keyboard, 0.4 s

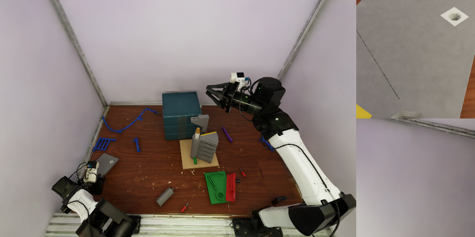R 117 400 469, -84 5 54, 15 98 15, 20. L -392 823 301, -1 71 70, 100 5 -3, 42. Camera 874, 0 77 64, 100 0 0

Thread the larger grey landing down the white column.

R> x1 L> d26 r72 w14 e11 x42
